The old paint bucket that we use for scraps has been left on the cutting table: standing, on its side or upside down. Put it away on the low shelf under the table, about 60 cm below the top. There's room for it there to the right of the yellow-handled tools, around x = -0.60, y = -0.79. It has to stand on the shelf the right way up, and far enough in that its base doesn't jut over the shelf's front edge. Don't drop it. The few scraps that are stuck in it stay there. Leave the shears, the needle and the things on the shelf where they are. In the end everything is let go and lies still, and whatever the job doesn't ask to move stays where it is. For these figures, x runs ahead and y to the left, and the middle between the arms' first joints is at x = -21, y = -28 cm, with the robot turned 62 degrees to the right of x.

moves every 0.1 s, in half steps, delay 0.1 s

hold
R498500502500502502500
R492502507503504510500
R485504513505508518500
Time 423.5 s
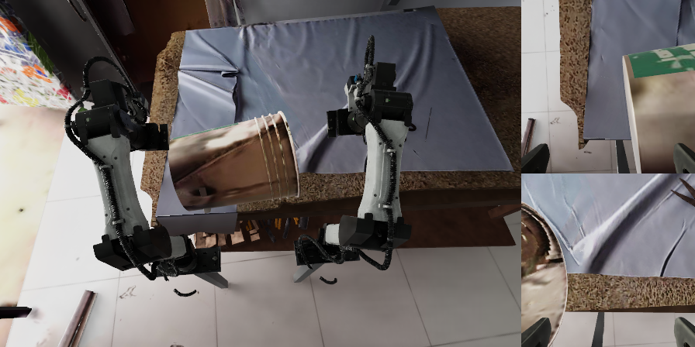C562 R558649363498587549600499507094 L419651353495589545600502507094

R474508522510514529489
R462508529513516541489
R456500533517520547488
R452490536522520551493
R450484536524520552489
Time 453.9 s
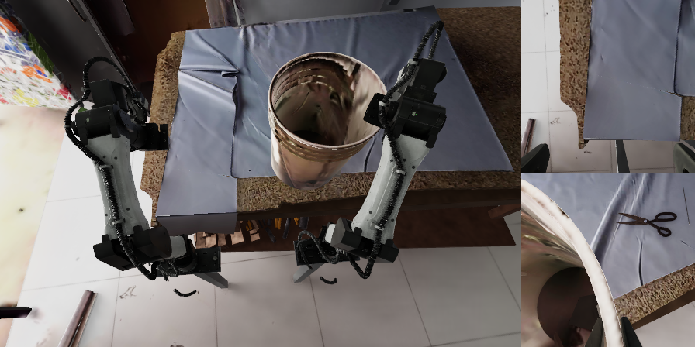C562 R577630359520572567591511461013 L419651353495589545600502507094

R579518424490540495490
R577518424490540495490
R573518426490536495490
R569518429490534497490
R567516429490532497490
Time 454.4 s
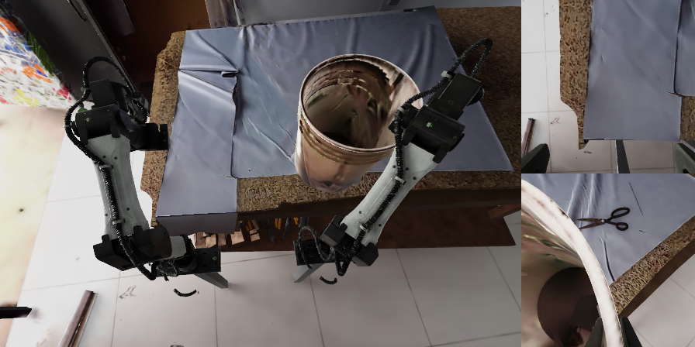C562 R593630346538572558576511436013 L419651353495589545600502507094

R561516433488530497490
R559518435488528497490
R562516437488526499490
R566516437488528499490
R565516433488528501490
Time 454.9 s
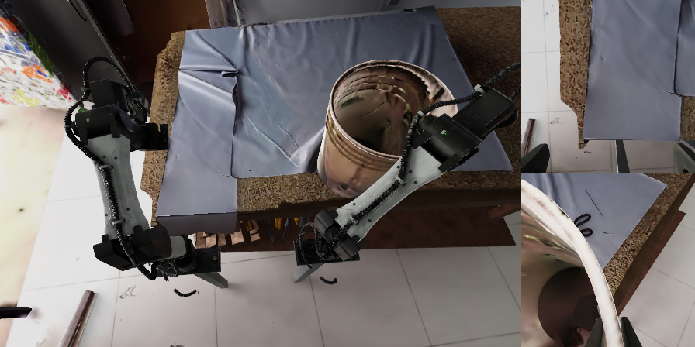C562 R606630333552572546558511419013 L419651353495589545600502507094

R563516431488528501490
R559512431490526499490
R549508426490526497490
R542504423492526497490
R540504419492526497490
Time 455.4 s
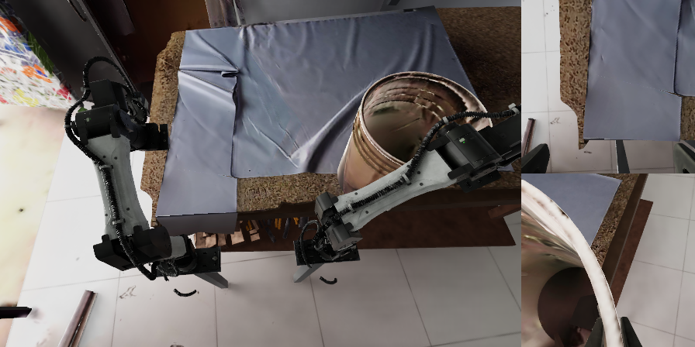C562 R617632318560573531536510407013 L419651353495589545600502507094

R540504415492526499490
R538504415490526499490
R540504415490524499490
R530502446492512499490
R530498444492514497490
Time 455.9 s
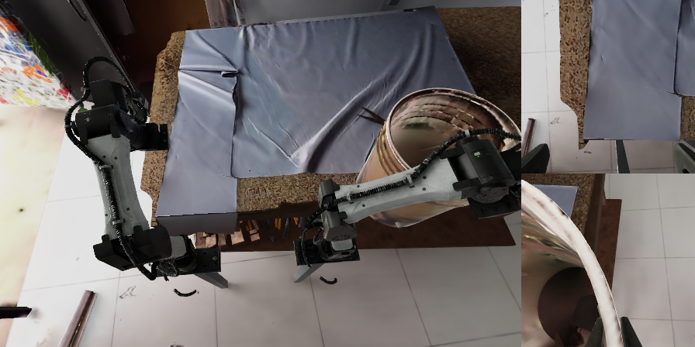C562 R622633301565574516512510401013 L419651353495589545600502507094

R532496438492516497490
R536496421492522499490
R531496436492516497490
R529496432490516497490
R525498426490514497490
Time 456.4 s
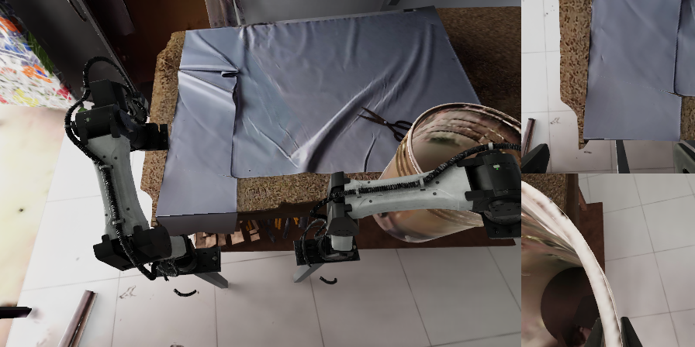C562 R627633288567574505496511401013 L419651353495589545600502507094

R523502410490518501490
R523502428488512501490
R523500428488510499490
R519500426488508499490
R514502413490512501490
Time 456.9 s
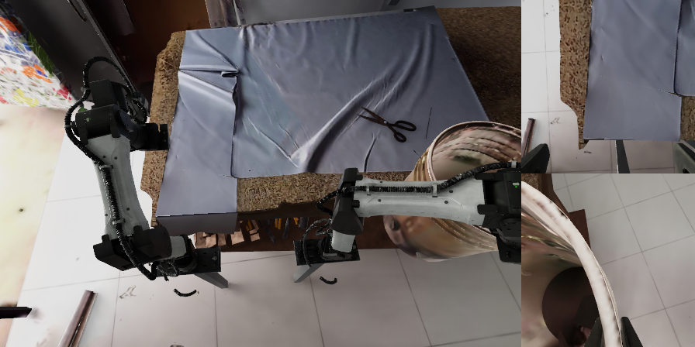C562 R630634274567574496482511402013 L419651353495589545600502507094

R513502425490508501490
R517512427488506501490
R519520428490504501490
R517526431492504503490
R520556444494500504490
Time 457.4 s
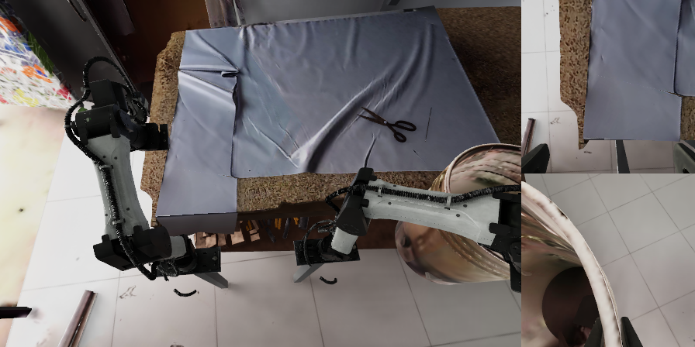C562 R631635259567573487470510405013 L419651353495589545600502507094

R523584462494496506490
R522602478497492508490
R512602493495490510490
R504588502494488506490
R504578506492488501490
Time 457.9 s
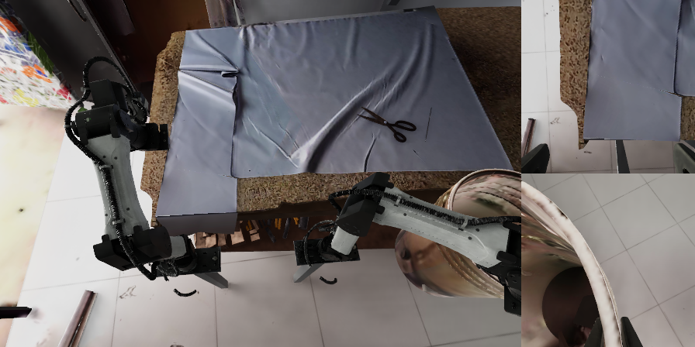C562 R637652252563576486467511406013 L419651353495589545600502507094

R500548506490488497490
R503542510488488495490
R503546510488488495490
R505564510490488497490
R499554512492488501490
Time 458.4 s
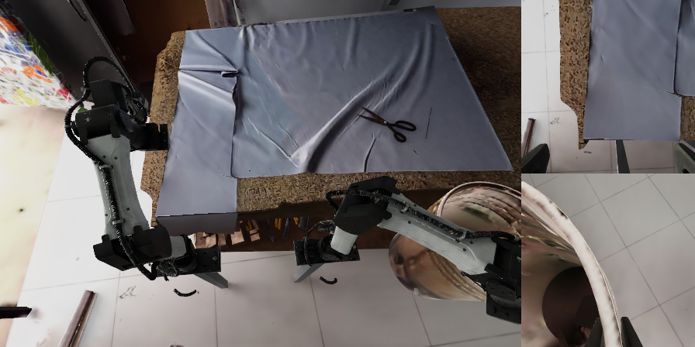C562 R639667250563576486467510406013 L419651353495589545600502507094

R499562514492488505490
R501568516492486505490
R507584514492486505490
R503570512492488505490
R505576512494488506490
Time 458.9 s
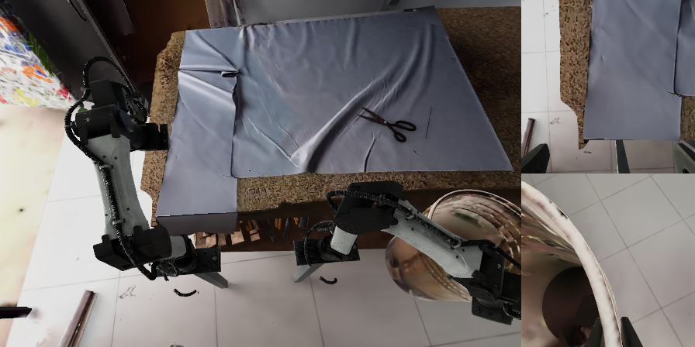C562 R641680251564576487468510406013 L419651353495589545600502507094

R511586509494486506490
R515604509495486508490
R509592509495488510490
R505594512495488510490
R503594514495488510490
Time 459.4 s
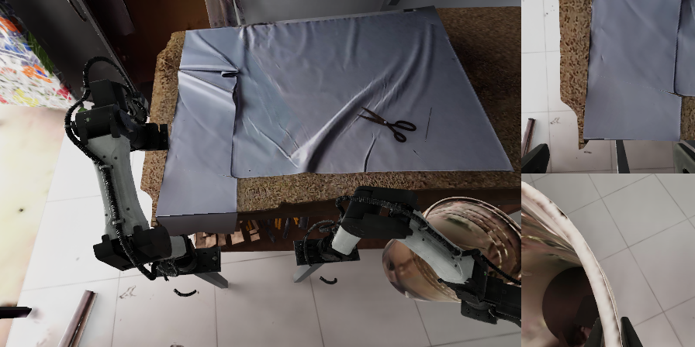C562 R643694251564576488470510405013 L419651353495589545600502507094

R505604510495488508490
R501590508495488508490
R497592510495488508490
R493594513495488508490
R495606514495488508490
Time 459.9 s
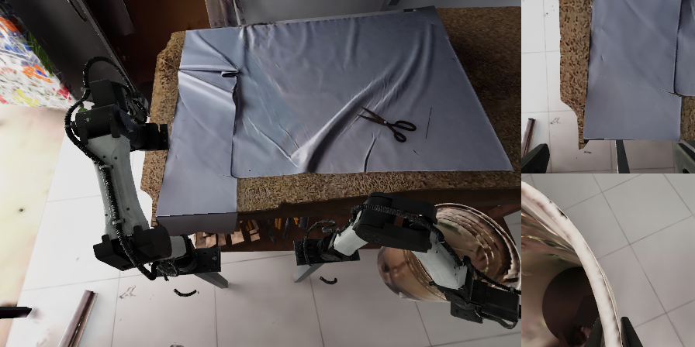C562 R646707250564576489471510405013 L419651353495589545600502507094

R491592517495486508490
R489596519495486510490
R487598521495486510490
R489610521495486508490
R486594521495486508490
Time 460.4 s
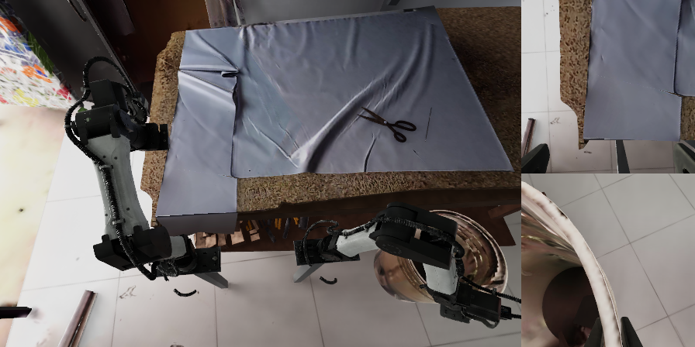C562 R647723250564576489472510404013 L419651353495589545600502507094

R482594523495486510490
R480596524495486510490
R484608523497486508490
R478594524497486510490
R474596526497486510490
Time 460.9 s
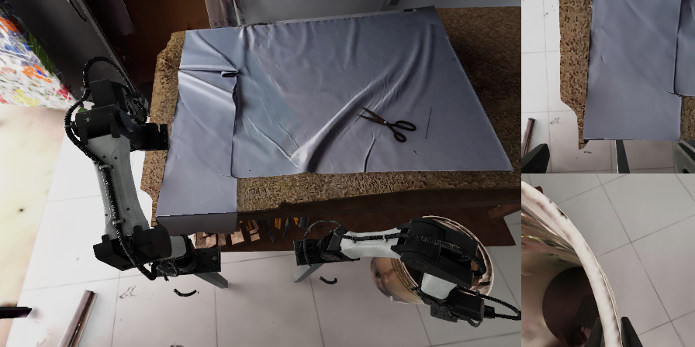C562 R649740250564576489473509404013 L419651353495589545600502507094

R472598528497486512490
R476610528497486510490
R474594528497486512490
R476594528497484512490
R482590525497484510490
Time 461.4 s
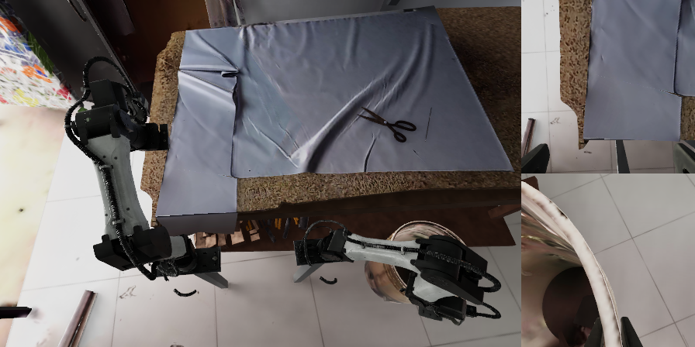C562 R648754251563577490474509404013 L419651353495589545600502507094

R490588523496484506490
R491578521494486506490
R489564521494486506490
R486556523497486508490
R480552524497486508490
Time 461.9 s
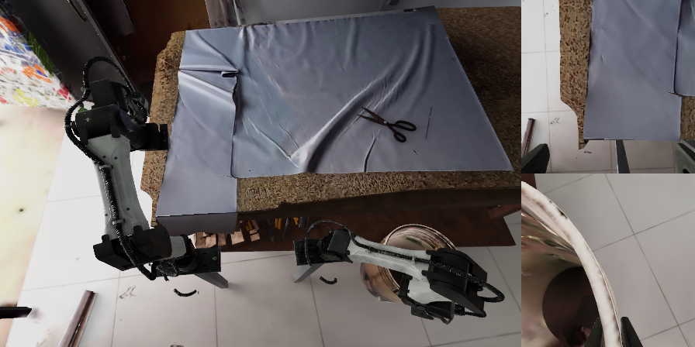C562 R650767251564576491476509403013 L419651353495589545600502507094

R474552524497486512490
R468552528499486514490
R464552531499486516490
R462550531501488516490
R464546531501488516490
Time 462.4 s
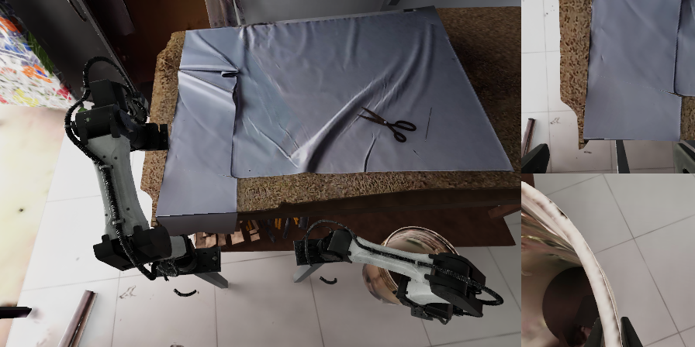C562 R651771251565575490477508403014 L419651353495589545600502507094

R464544531499486514490
R466544531499486514490
R468538528499486514490
R468534528499488514490
R466530529499488514490
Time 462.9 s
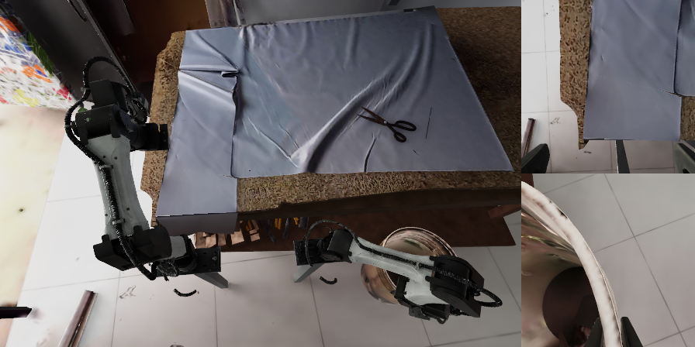C562 R651774251565575491477508403014 L419651353495589545600502507094

R464530531501488514490
R464532531501488516490
R462532531501488516490
R462532531501488516490
R464530527503492514490
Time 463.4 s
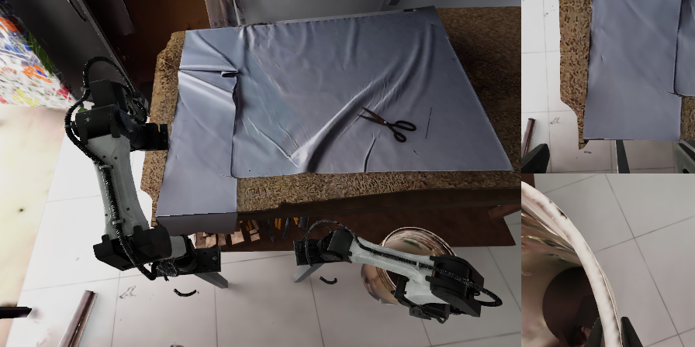C562 R651774251565575491479507402014 L419651353495589545600502507094

R465524521503494514490
R471518516505498512490
R479512512505498508490
R486508507504500506490
R492506505
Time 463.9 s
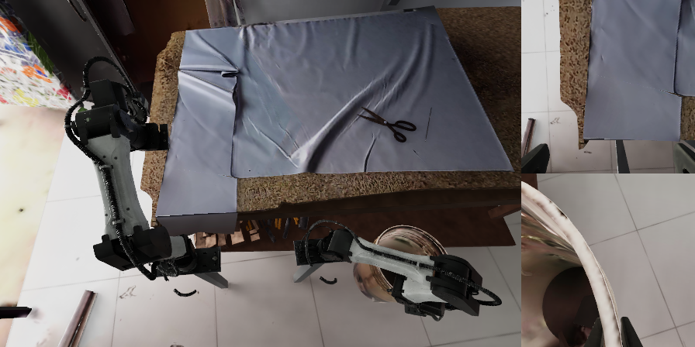C562 R648777254562578493482506402014 L419651353495589545600502507094

R496504502
R496502502
R496502502
R496502502
hold
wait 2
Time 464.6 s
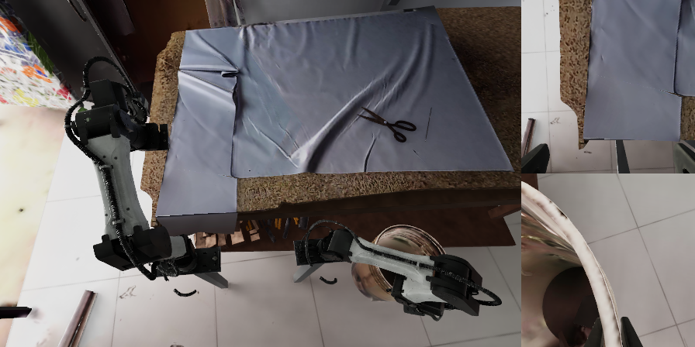C562 R647777254561579494482506402014 L419651353495589545600502507094

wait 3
R502500504
R503500508
R503508536502496500490
R505514564504490500490
R506520588506488500490
R505526598508488499490
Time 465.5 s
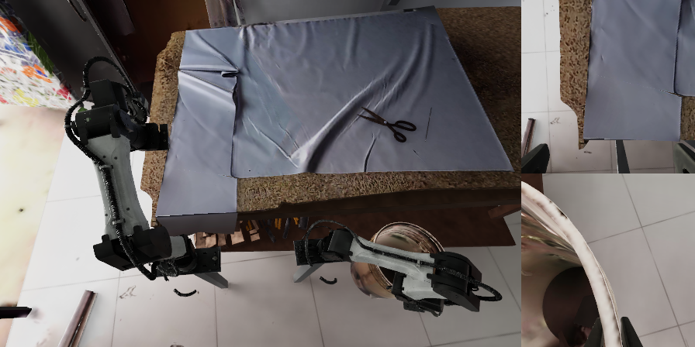C562 R648778259561579497486507401014 L419651353495589545600502507094

R501526596508490499490
R500516558504496498490
R506512550502498496490
R514510553501498492490
R519512563501496490490
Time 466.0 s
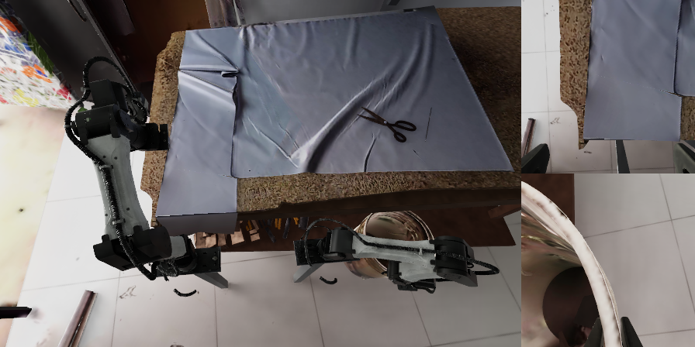C562 R646783278557582508497512401014 L419651353495589545600502507094

R521504547499498488490
R520506555501496490490
R520506561501496492490
R522506559501496490490
R527506568499494490490
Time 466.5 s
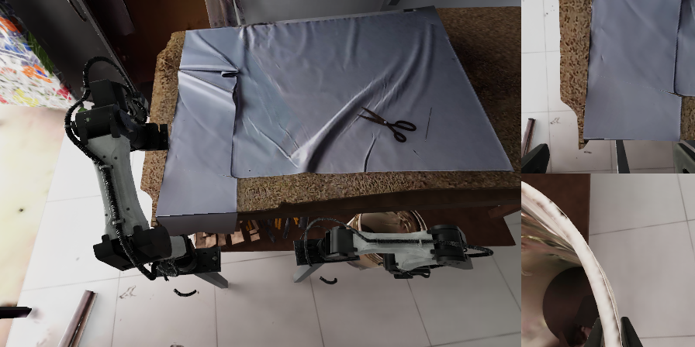C562 R646786291556582513504513401014 L419651353495589545600502507094

R527506572501492488490
R530500552499498488490
R530500554499498486490
R532500558499498486490
R535498544497500486490
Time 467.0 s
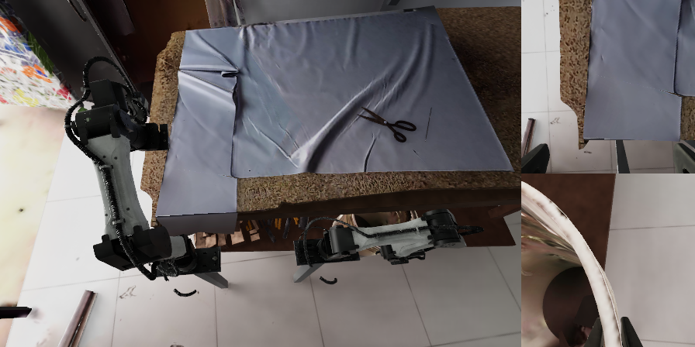C562 R646789306554582520514515402014 L419651353495589545600502507094

R536498554499498484490
R535498562499496486490
R534498548499500486490
R532502554499498488490
R528504550501500490490
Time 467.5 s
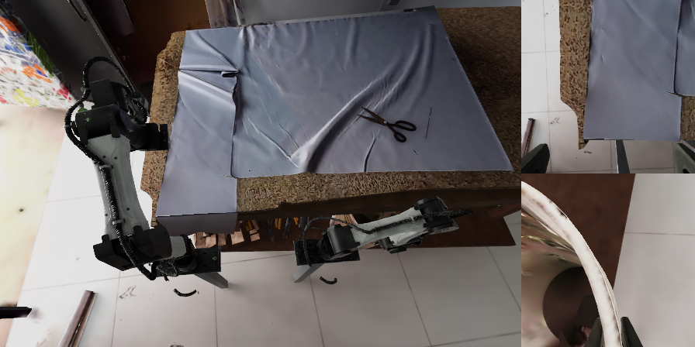C562 R647791319554581524523514404014 L419651353495589545600502507094

R529506536499502490490
R526512530499504490490
R526516522499506490490
R527512510499508490490
R528510504497510488490
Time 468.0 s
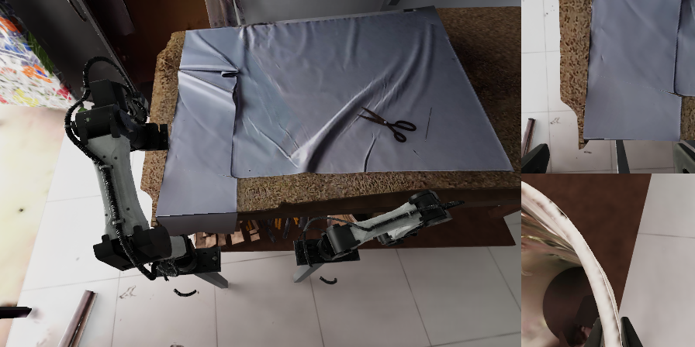C562 R647794326552581527527515405014 L419651353495589545600502507094

R532510500499510488490
R536506499499510486490
R538502501499508486490
R538500501499508486490
R536506499499508486490
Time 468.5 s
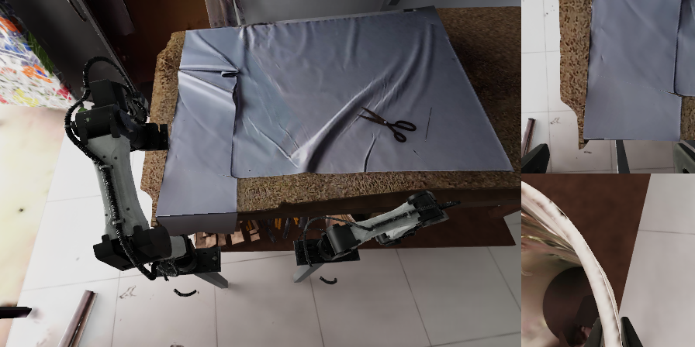C562 R646798326552582526526515404014 L419651353495589545600502507094

R532512500499508486490
R530516498497508486490
R528516496497506488490
R526516496497506488490
R526516496497506488490
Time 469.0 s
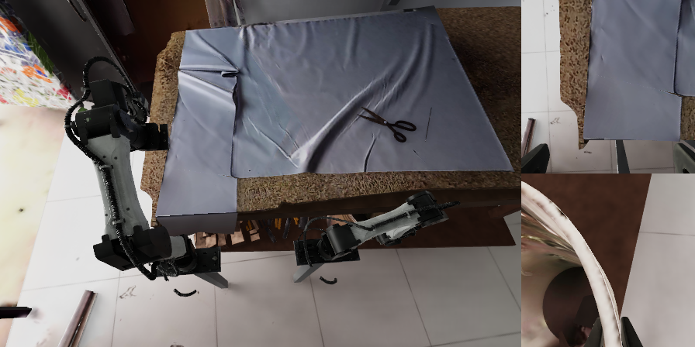C562 R647798327552581527525516404014 L419651353495589545600502507094

R524514494495506488490
R524514494495506488490
R522514494495506488490
R522514494495506488490
R522514494495506488490
R522514494495506488490
R522514494495506488490
R524514494495506488490
R522514494495506488490
R522514494495506488490
R522514494495506488490
R524514494495506488490
R522514494495506488540
R524514494495506488540
